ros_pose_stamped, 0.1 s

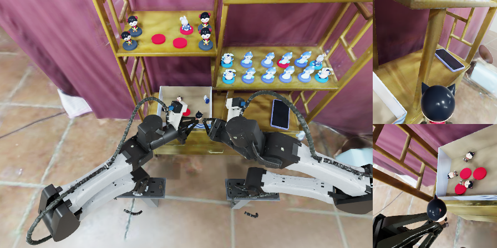R 157 -43 276, 72 55 -42, 18 -74 -65, 39. L 190 8 233, 57 -80 -17, -77 -60 23, 15. Camera -196 17 839, 52 3 -85, 2 -100 -2
right_pose: {position: {x: 0.1574, y: -0.0431, z: 0.2760}, orientation: {x: -0.840, y: 0.063, z: -0.403, w: 0.357}}
right_gripper: {position: 0.0387}
left_pose: {position: {x: 0.1900, y: 0.0082, z: 0.2335}, orientation: {x: 0.718, y: -0.266, z: 0.532, w: 0.361}}
left_gripper: {position: 0.0153}

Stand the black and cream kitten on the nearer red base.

right_gripper: {position: 0.0382}
left_pose: {position: {x: 0.1901, y: 0.0082, z: 0.2337}, orientation: {x: 0.718, y: -0.266, z: 0.532, w: 0.361}}
left_gripper: {position: 0.0115}
